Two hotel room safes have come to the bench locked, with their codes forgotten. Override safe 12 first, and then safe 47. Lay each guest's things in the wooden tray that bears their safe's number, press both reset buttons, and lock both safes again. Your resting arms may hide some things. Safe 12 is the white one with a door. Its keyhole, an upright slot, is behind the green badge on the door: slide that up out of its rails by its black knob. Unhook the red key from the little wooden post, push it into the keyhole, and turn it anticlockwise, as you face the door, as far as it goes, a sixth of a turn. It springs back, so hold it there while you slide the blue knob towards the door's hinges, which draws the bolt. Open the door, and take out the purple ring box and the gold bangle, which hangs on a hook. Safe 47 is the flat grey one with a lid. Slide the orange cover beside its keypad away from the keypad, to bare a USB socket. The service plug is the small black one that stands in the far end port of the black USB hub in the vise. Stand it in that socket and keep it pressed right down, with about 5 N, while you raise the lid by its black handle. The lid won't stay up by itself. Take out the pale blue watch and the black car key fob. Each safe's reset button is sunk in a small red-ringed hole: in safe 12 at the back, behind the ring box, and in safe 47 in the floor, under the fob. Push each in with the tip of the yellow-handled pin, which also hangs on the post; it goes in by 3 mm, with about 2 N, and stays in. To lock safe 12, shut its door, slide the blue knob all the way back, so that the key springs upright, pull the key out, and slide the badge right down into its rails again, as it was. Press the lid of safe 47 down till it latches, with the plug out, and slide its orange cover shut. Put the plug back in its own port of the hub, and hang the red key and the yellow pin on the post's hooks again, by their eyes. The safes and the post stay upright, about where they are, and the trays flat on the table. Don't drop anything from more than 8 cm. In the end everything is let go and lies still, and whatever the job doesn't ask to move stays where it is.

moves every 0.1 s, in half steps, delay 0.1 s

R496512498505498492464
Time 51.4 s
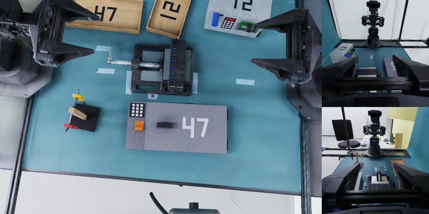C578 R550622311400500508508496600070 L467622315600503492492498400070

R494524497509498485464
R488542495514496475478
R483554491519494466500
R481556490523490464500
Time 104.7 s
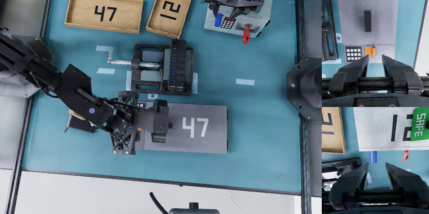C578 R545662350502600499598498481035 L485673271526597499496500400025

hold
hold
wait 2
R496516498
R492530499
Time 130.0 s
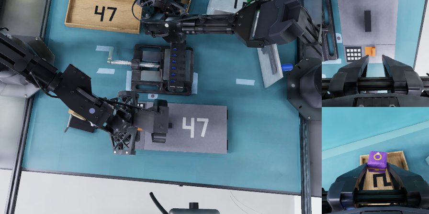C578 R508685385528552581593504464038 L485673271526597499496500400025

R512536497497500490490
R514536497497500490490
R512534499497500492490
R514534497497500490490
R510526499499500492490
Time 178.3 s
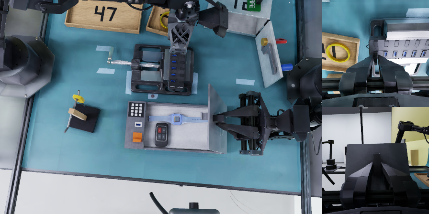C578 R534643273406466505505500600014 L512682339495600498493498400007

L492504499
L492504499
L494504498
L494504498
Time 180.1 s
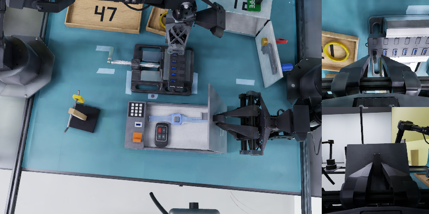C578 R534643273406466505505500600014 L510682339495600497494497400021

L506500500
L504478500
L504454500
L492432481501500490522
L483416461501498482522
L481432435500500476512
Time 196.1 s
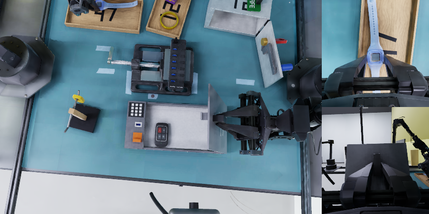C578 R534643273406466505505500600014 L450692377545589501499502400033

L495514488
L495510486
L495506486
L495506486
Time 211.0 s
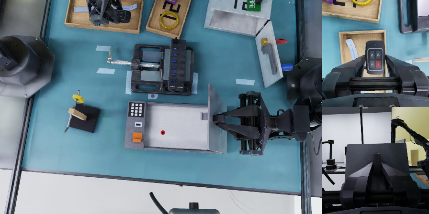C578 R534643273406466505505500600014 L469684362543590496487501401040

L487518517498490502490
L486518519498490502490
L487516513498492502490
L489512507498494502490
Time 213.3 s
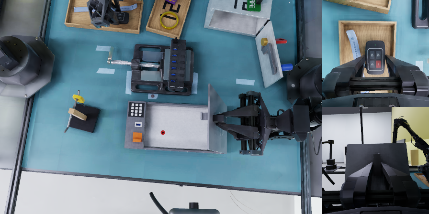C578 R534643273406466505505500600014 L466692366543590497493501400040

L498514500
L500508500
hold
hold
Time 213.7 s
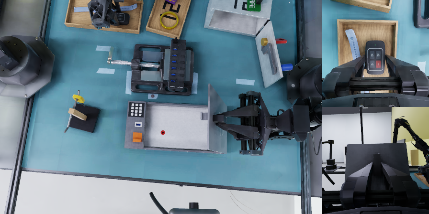C578 R534643273406466505505500600014 L466694366543590498493501400040

hold
hold
L498502500500500500514
L498502500500500500510
L500500500500498500506
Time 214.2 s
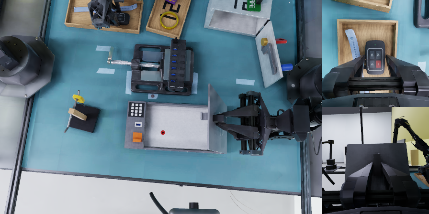C578 R534643273406466505505500600014 L466694366543590498493501400045

hold
hold
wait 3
L500476498
L500454498
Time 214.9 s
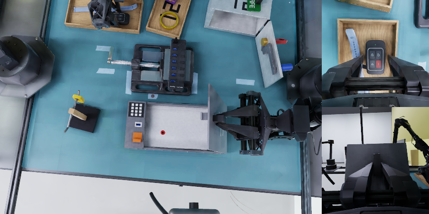C578 R534643273406466505505500600014 L466694366542591498494500400048

L499432490498496502492
L503418484498490504492
L506422473498484506495
L505430463497482508500
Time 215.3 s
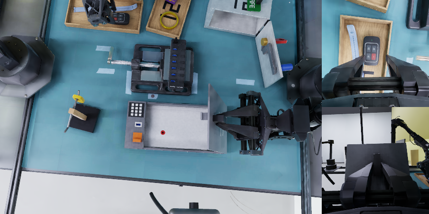C578 R534643273406466505505500600014 L464685363538592497503496400042

L504434455495480510500
L502434456495476510500
L502434448493474513500
L499434444493472513500
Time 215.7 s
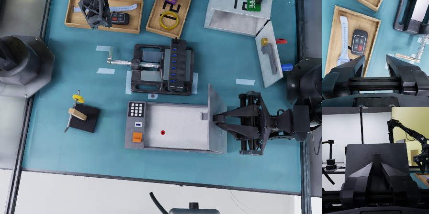C578 R534643273406466505505500600014 L462676354530595497521490403042

L497436440493470513500
L495440438493470513500
L492446432491470513500
L492450430489470515500
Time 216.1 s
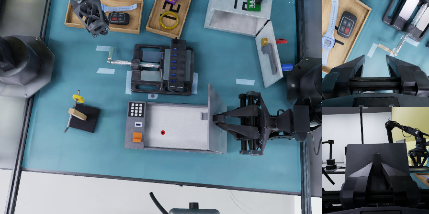C578 R534643273406466505505500600014 L459668342520598495544487411042

L490452431489470515500
L490452431489470513500
L490452429489470513500
L492452426489470513500
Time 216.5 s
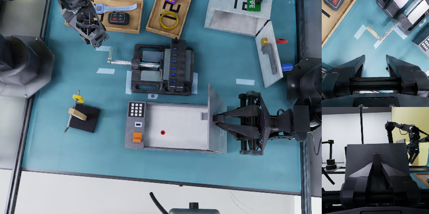C578 R534643273406466505505500600014 L455662330509599491564487425042

L492456424489470513500
L490462425487470513500
L490472425487468513500
L488482425487468513500
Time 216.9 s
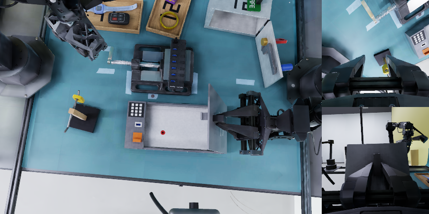C578 R534643273406466505505500600014 L451657317501599484581490442042

L490496427487470513500
L491504435489476511500
L490510449491482511500
L490514457493484509500
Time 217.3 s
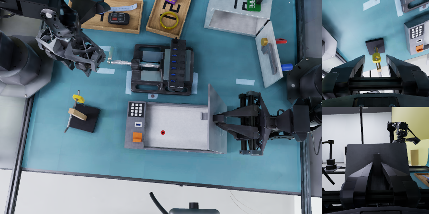C578 R534643273406466505505500600014 L449657305497597477591494460042

L493514464495486508500
L494512470495490506500
L494510474495492506500
L496510478497494506500
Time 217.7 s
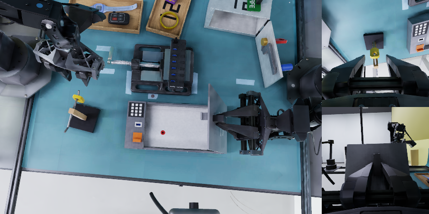C578 R534643273406466505505500600014 L447659299495596473595497469042

L499508484
L499506486498498502500
L497506482496496502500
L496506480496494504500
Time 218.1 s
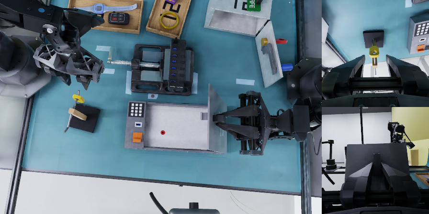C578 R534643273406466505505500600014 L447660297494596471596498473042

L497506484
L499504490
L500502494
L500500496
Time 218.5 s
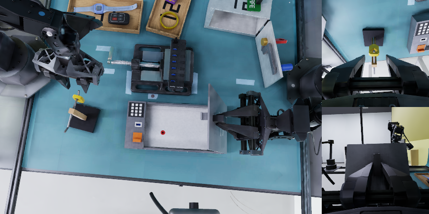C578 R534643273406466505505500600014 L446661295494595470597499476042

L502500496
hold
hold
hold
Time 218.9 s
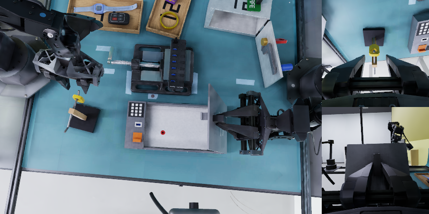C578 R534643273406466505505500600014 L446661295493595470597500476042

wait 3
L502496500
L497514492494500502500
L495530486488500505500
L491532491488500505500
L490532495491498507500
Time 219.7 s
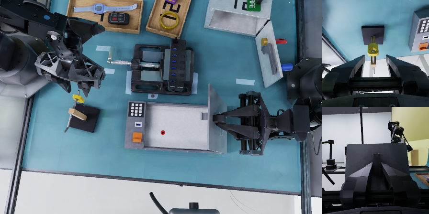C578 R534643273406466505505500600014 L446663293491594466597499474042

L490532497493498507500
L488532495493498507500
L488528497492498505500
L492520501496496502500
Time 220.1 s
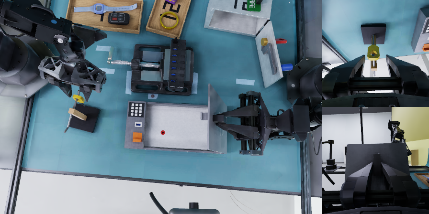C578 R534643273406466505505500600014 L445667291489592461597500474042

L492518503
L490520501
L490522499
L490524497
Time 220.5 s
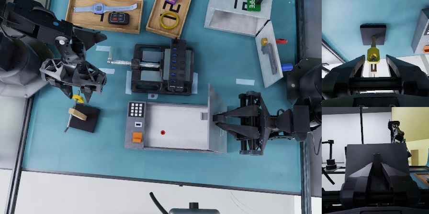C578 R534643273406466505505500600014 L445670290490591460597500476042

L488518497
L488512499
L488508501
L490508503
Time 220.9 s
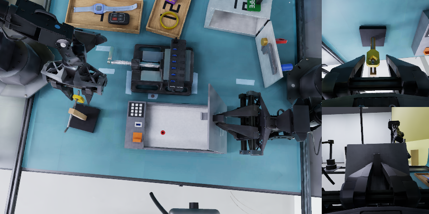C578 R534643273406466505505500600014 L445671290491591460597500477042

L490508501
L492506501
L496502500
hold
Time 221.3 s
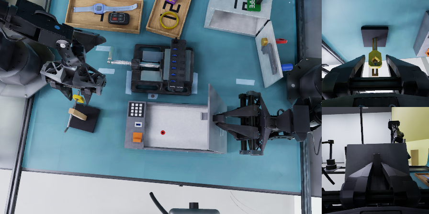C578 R534643273406466505505500600014 L444672290489591460597501476042

hold
hold
L500500500500500500472
L498500500498502502472
L500500500500500500483
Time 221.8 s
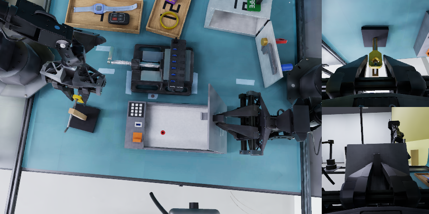C578 R534643273406466505505500600014 L444672290489591460597501476028

L500500500500500500489
L500502502500500500489
L500500500500500500489
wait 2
L502496504506500498490
L502492506510500497490
L503488508514502495490
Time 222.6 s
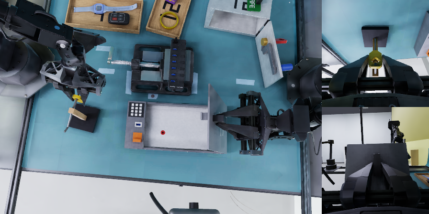C578 R534643273406466505505500600014 L444672290489591461597501476025

L507484509514504495490
L511482511513504493490
L513482515513502493490
L515480515513500493490
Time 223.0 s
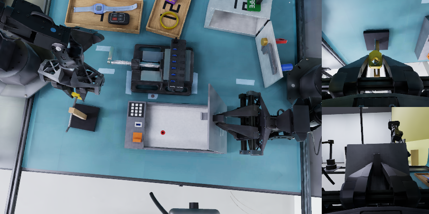C578 R534643273406466505505500600014 L444671293490594469597503475025

L515480515513500493490
L515480515513502491490
L515480517513502491490
L518478521511500491490
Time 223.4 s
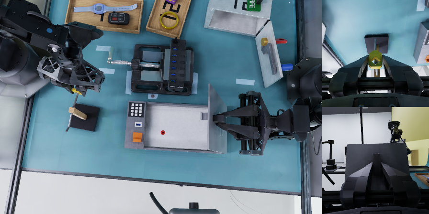C578 R534643273406466505505500600014 L444670296491597477597503475025

L518474523509500493490
L522472524509500493490
L524472528509500493490
L550470518505498494490
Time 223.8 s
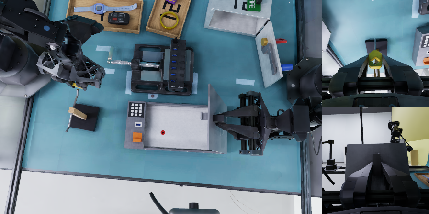C578 R534643273406466505505500600014 L446668299492598483597503474025

L575466504502498494490
L562474499
L564480493498496496490
L575480486496494496490
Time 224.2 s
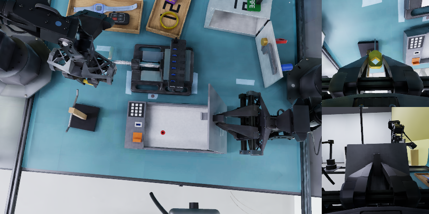C578 R534643273406466505505500600014 L454664300494599484597502475025

L587478479496492496490
L565480485498494496490
L560486477496488496490
L567490464494482497490
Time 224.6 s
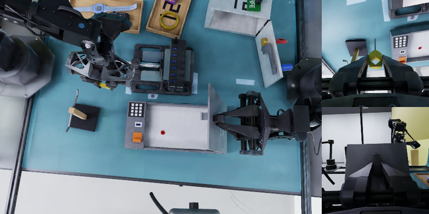C578 R534643273406466505505500600014 L465663297494598482598502479025

L576490454494480495490
L557490461496488494490
L557490459496486494490
L567488456494482495490
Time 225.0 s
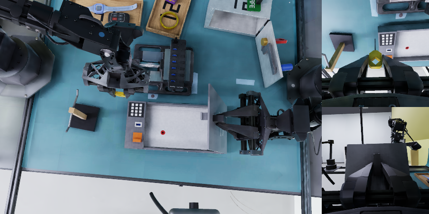C578 R534643273406466505505500600014 L475664291495598480599502490025

L576488450493480493490
L557486461493488493490
L557490459493486493490
L565494455494482495490
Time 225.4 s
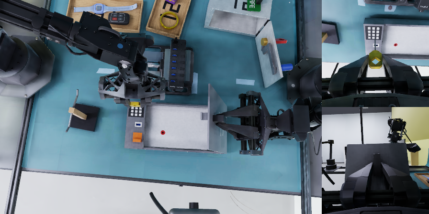C578 R534643273406466505505500600014 L485665285498597477600502500025

L566494452494482495490
L560504453493482493490
L555512457491482493490
L540504469493488493490
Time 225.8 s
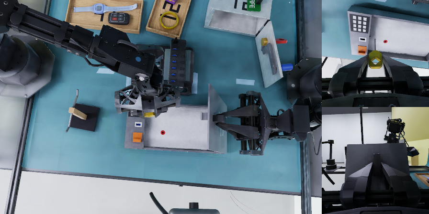C578 R534643273406466505505500600014 L494669278501597474599502512025

L532504473495490492490
L530504475495490492490
L528506476496490494490
L524500478496492494490
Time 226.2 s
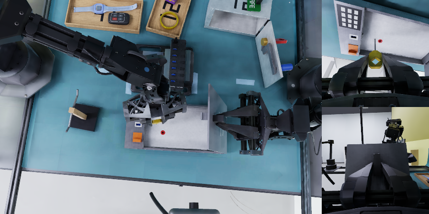C578 R534643273406466505505500600014 L498674274503596472598502519025

L521492482495494492490
L519492484495496492490
L517490487495496492490
L517492487498496494490
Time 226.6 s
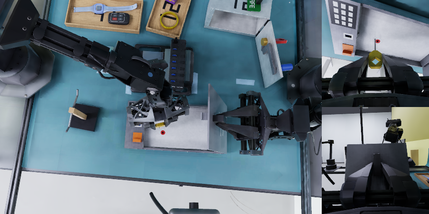C578 R534643273406466505505500600014 L500677273505596471597502523025

L515492485498496494490
L515492483496496494490
L515486485496498494490
L513482489498498494490
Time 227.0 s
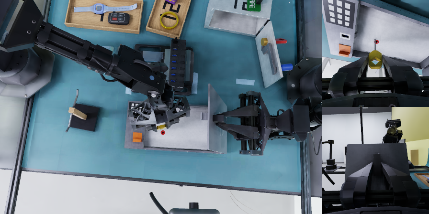C578 R534643273406466505505500600014 L501679272505595471597502525025

L511482493
L511482493
L509482491
L509482493
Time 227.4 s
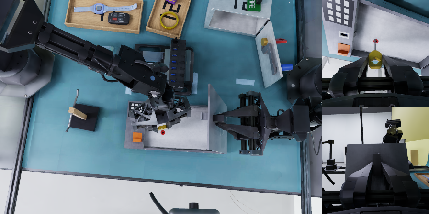C578 R534643273406466505505500600014 L502679271506595470597502526025

L507482493
L506486496
L504488498
L504490500
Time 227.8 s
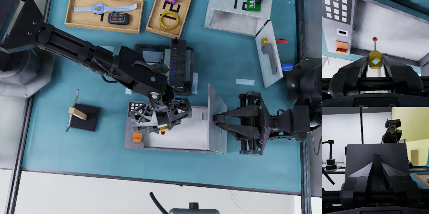C578 R534643273406466505505500600014 L503678270507595470597501526025

L502492500
L500492500
L500492500
L502494500
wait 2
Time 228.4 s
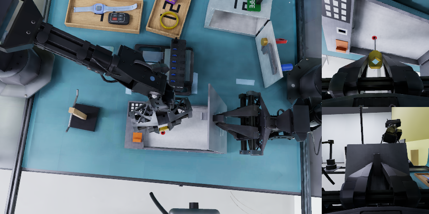C578 R534643273406466505505500600014 L503677270508595470597500526025

hold
L500502498
L498504496
L498508496
L498512496
L496516498
L494520498
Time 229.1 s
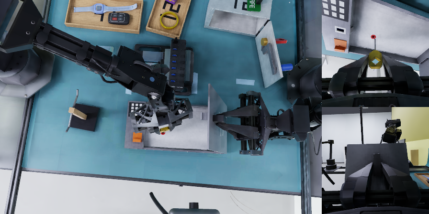C578 R534643273406466505505500600014 L504677270509595470597499526025

L492520501
L490518501
L490520501
L488520501
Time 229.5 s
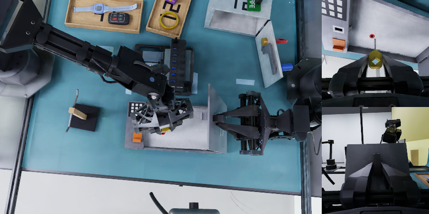C578 R534643273406466505505500600014 L504677270510595470596498526025

L492516501
L494516502
L496512500
L498508500
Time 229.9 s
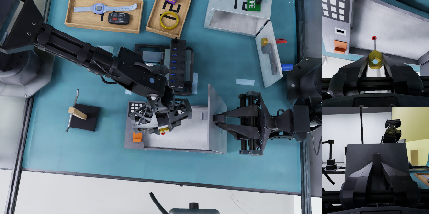C578 R534643273406466505505500600014 L503679270509595470596500526025

hold
hold
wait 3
L500504500
L500508500
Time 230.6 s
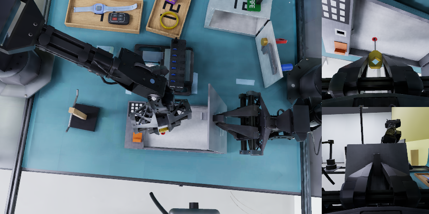C578 R534643273406466505505500600014 L503679270508595470596500526025

L500512500
L500512500
L500510500
L500506500
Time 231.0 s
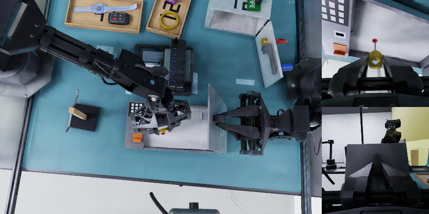C578 R534643273406466505505500600014 L503681270508595470597500526025

L500506500
L500506500
L500506500
L500506500
L500506500
L500506500
L500506500
L500506500
L500496500
L500488500
L500480500
L502470500
L504454502
L504440504
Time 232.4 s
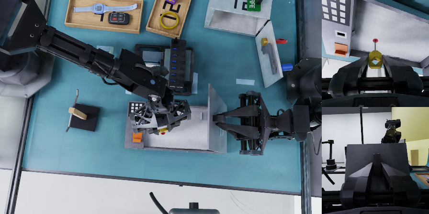C578 R534643273406466505505500600014 L502680270507595470597501526025

L502424520504502498490
L507410538507504493490
L510410543509502491490
L511422565513502491490
